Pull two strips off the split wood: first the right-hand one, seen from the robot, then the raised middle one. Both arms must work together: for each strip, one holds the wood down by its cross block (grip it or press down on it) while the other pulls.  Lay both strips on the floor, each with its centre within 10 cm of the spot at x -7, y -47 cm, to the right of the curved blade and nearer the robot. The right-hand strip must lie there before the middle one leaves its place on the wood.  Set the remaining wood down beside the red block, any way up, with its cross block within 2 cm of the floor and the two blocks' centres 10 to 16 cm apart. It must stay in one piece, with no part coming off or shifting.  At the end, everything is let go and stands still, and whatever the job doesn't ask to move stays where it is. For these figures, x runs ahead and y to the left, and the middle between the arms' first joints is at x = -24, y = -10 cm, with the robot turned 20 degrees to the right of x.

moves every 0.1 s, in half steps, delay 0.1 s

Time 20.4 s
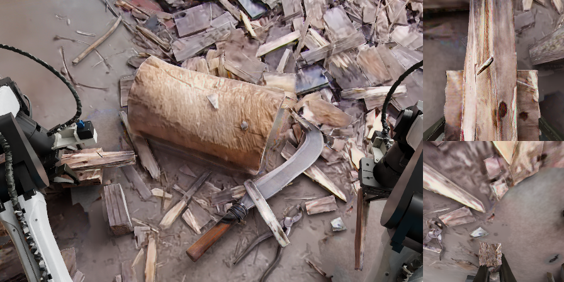C566 R582726318487598484598510480013 L424739343552583480510470405089

R538550451472468489490 L500514500
R523550466481480495490 L502514500
R510546478488490498490 L502514500
R506544487492494499490 L500514500
R502534489494496499490 L500514500
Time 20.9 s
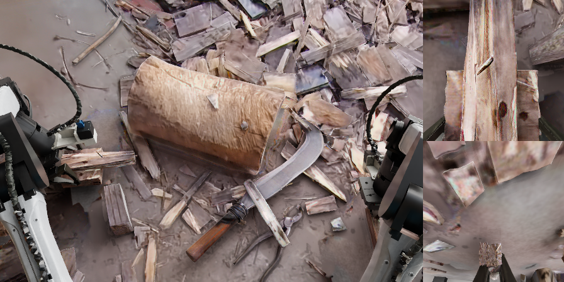C566 R590740312500595468600500501013 L424739343552583480510470405089

R500532490494496501490 L500514500
R500528488494496501490 L502514500
R500522488494496501490 L500514500
R498516488494496501490 L500514500
R498514488494496501490 L500514500
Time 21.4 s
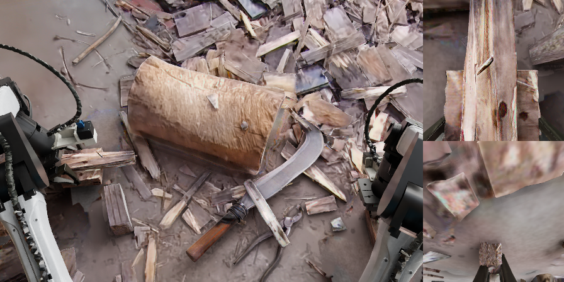C566 R590742312501595468600500501013 L424739343552583480510470405089

R498514488494496501490 L502514500
R498512488494496501490 L502514500
R498510488494498501490 L500514500
R498510488494498501490 L500514500
R498510488494498501519 L500514500502500502490
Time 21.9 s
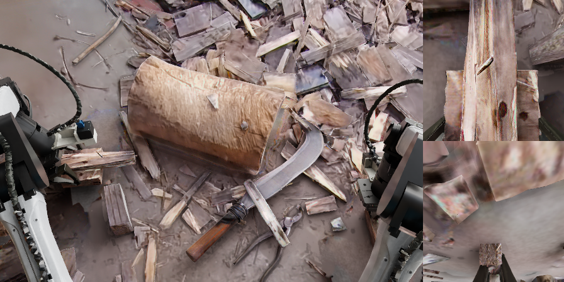C566 R591743312501595467600500501013 L424739343552583480510470405089

R498510488494498501519 L500514500
R498508488494500501515 L502514500
R500500500500500500500 L500500500500500500490
hold
hold
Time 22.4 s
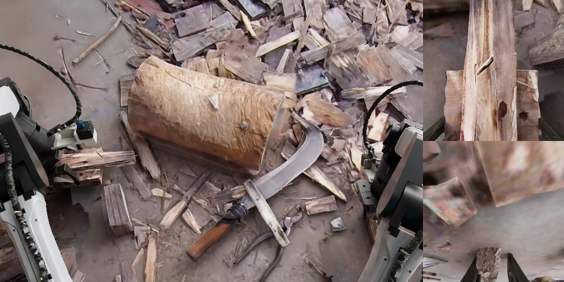C566 R591744312501594467600499503030 L424739343553583480510470405089

hold
R497484494498502502500 L500484502
R494466489 L502466502502502502490
R490438490 L502444502
R484412491 L500424502
R448382503503518504500 L494426501515498504490
R414358517511534502500 L488426502527494506490
R376354521515550504507 L483428507542490507490
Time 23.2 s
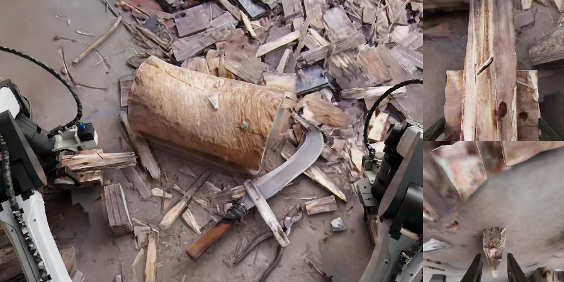C566 R589740310501594465600500502030 L425739342552583481510472405089

R346364524517558507507 L470434527554488509490
R335378522518564509507 L466442536562488508490
R334388516516568511500 L466448540564488507490
R333400520518570511500 L472450539564490505490
R332408524518572509500 L475446543566490505490
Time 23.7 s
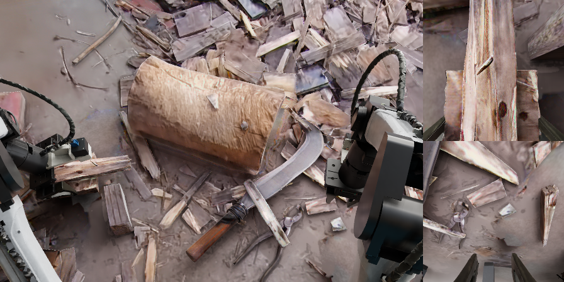C566 R562718314491597477596502472040 L422737337548588505519495402089

R326426529520570509500 L473442545566492507490
R325440534518568509500 L472440547568492507490
R326454536518566509500 L474440549554496507490
R328464541518564509500 L480440548541498505490
R330466541520564509500 L488442547529502503490
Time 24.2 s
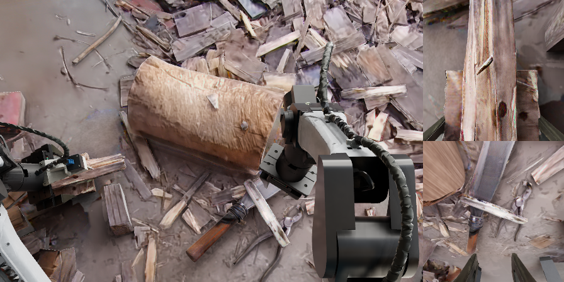C566 R528710319485598491582508444040 L419738338543585531525521406089

R333466543520564511500 L496442535522502500490
R333464543522566510500 L500446526518502497490
R333464545522566510500 L502450522515502495490
R334464550522566510500 L504452522513502496490
R335468556520564509500 L503456520511502496490
